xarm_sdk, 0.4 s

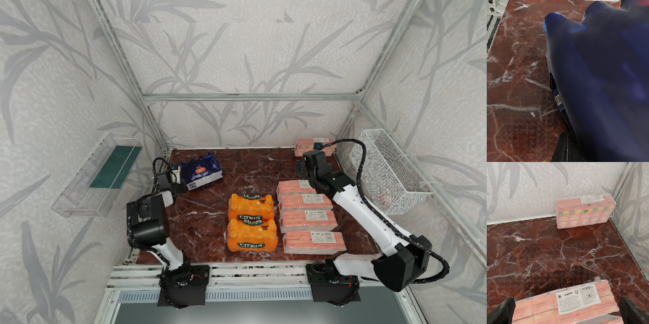R 370 -240 284, 80 -24 -55, -24 -97 8, 91. L 427 392 75, 76 -2 -64, 1 -100 4, 0. Camera -116 57 901, 64 0 -77, -1 -100 -1
right.set_servo_cartesian([369.6, -239.6, 283.5, 171.9, -56.0, -7.1])
right.set_gripper_position(833)
left.set_servo_cartesian([427.3, 392.4, 74.6, 176.0, -49.7, 3.8])
left.set_gripper_position(0)

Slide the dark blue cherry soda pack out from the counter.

right.set_gripper_position(836)
left.set_servo_cartesian([417.5, 320.8, 70.9, 173.4, -49.2, 2.1])
